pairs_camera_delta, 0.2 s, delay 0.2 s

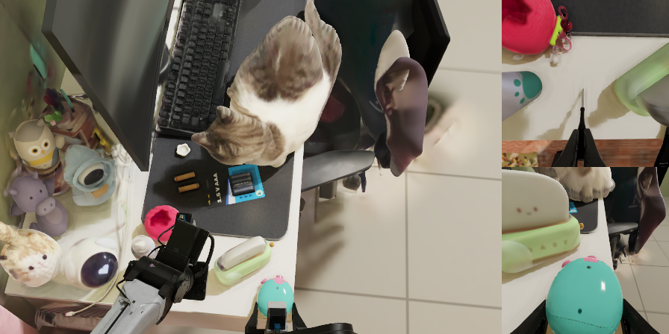R 47 276 1207, 1 -72 69, 100 1 0, 68. L -123 207 1174, 5 13 99, 99 9 -6, 8. Camera 1219, 0 -44 -90

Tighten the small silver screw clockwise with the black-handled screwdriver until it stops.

R: grip=-6 | L: position x=+0 y=+24 z=+23 rotation rx=-2.0 ry=-0.8 rz=-0.5 grip=-2
